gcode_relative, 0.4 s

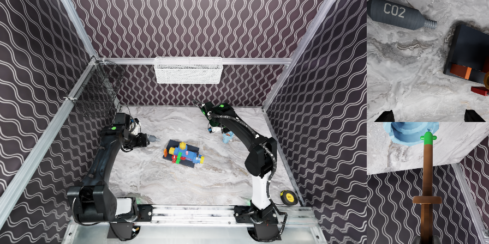R 408 -221 226, 40 -69 -61, 92 27 29, 9. L 299 271 188, 35 -24 -91, 1 -97 26, 65. Camera -104 45 890, 62 1 -79, 1 -100 0

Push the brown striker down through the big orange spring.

T1 G91 G1 X3.4 Y4.8 Z-10.2 A-1.9 B1.3 C1.3 S0.0
T2 G91 G1 X0.0 Y0.0 Z0.0 A0.0 B0.0 C0.0 S65.3
